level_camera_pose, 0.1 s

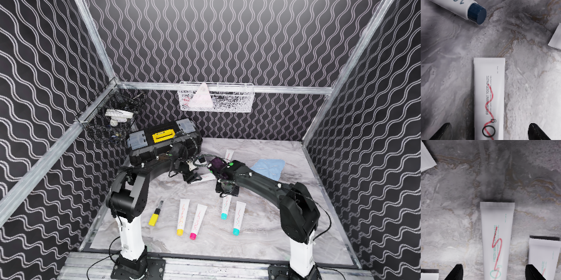R 86 752 402, 7 97 24, 98 -2 -21, 54. L -61 767 508, 63 75 19, 31 -1 -95, 64. Camera 838, 0 71 70, 100 -1 0
R521688350507597524598498479054 L485692377563575519531499405064

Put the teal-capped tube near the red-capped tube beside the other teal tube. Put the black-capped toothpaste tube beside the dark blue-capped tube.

R521690341506598518597498477055
